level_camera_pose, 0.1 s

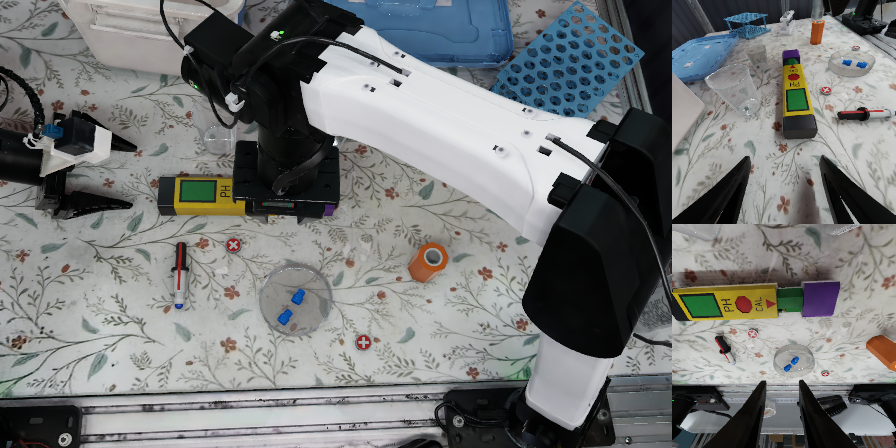R 7 580 224, -2 99 -13, 100 2 0, 33. L -189 657 296, 88 48 6, 2 10 -99, 70. Camera 694, 11 93 35, 99 -11 0
R502645306498599487600502500033 L453664324588548506502510401070

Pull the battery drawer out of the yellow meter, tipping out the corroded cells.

R502645306498599487600502500034 L456665320591542503503501400070
